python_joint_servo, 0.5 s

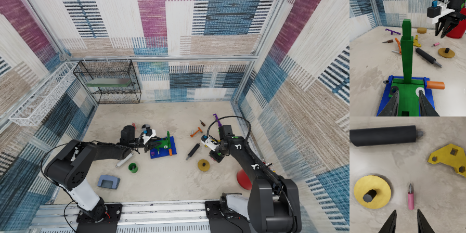R joints -1 76 46 -47 -9 -43, 250 -282 66, 20 14 -97, 68 -73 3, 27. L joints -22 104 41 36 52 22, 328 26 100, 21 -94 -28, -98 -22 0, 27. Camera -45 -60 794, 62 -1 -78, -3 -100 -1
right.servo_j([-0.024, 1.324, 0.797, -0.824, -0.153, -0.759])
right.gripper.move(0.027)
left.servo_j([-0.389, 1.811, 0.717, 0.637, 0.904, 0.391])
left.gripper.move(0.027)

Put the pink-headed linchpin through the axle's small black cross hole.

right.servo_j([-0.065, 1.387, 0.831, -0.823, -0.210, -0.852])
right.gripper.move(0.028)
left.gripper.move(0.028)
